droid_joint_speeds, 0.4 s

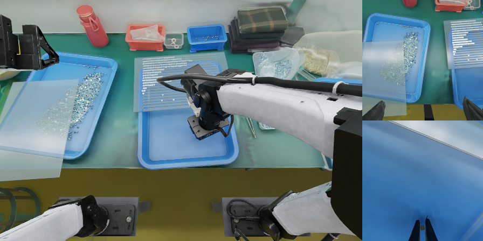R joints 33 99 58 -48 1 8, 245 -70 21, 2 1 -100, 43 -90 0, 5. L joints 14 77 100 -84 7 11, 276 276 311, 49 0 -87, 1 -100 1, 92. Camera 50 1 552, 40 0 -91, 0 -100 0

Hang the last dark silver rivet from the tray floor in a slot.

[-0.08, -0.30, -0.17, 0.21, -0.07, -0.59, 0.99, 0.00, 0.00, 0.00, 0.00, 0.00, 0.00, 0.00]
